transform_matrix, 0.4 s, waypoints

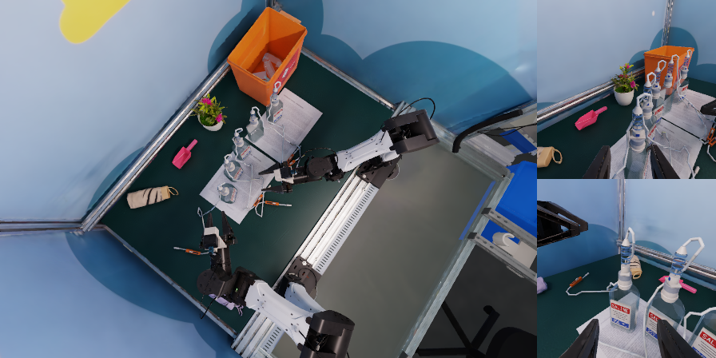R 300 75 193, 69 72 -6, 73 -69 1, 48. L 343 252 247, 71 -70 -8, -71 -71 0, 36. Camera 211 167 941, 11 -14 -98, -80 -60 0
right matrix: 0.033 0.725 0.688 0.300 0.052 -0.688 0.723 0.075 0.998 0.012 -0.061 0.193; gripper: 0.048
left matrix: 0.057 -0.706 0.706 0.343 -0.054 -0.708 -0.704 0.252 0.997 0.002 -0.078 0.247; gripper: 0.036

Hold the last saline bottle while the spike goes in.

right matrix: 0.025 0.726 0.687 0.299 0.047 -0.687 0.725 0.075 0.999 0.014 -0.052 0.197
left matrix: -0.107 -0.733 0.672 0.318 -0.099 -0.664 -0.741 0.262 0.989 -0.146 -0.002 0.283; gripper: 0.037
